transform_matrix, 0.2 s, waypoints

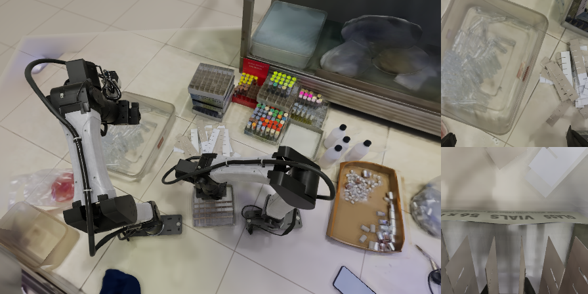R 86 -1 57, -1 -2 -100, 1 -100 2, 22. L 272 257 309, 46 -1 -89, -2 -100 1, 92. Camera -164 -35 892, 47 0 -88, -5 -100 -2
right matrix: 1.000 0.006 -0.008 0.086 0.006 -1.000 -0.020 -0.001 -0.008 0.020 -1.000 0.057; gripper: 0.022
left matrix: 0.886 -0.020 0.463 0.272 -0.015 -1.000 -0.014 0.257 0.463 0.006 -0.886 0.309; gripper: 0.092

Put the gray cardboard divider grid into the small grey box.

right matrix: 1.000 0.006 -0.009 0.086 0.006 -1.000 -0.023 -0.002 -0.009 0.023 -1.000 0.050; gripper: 0.018
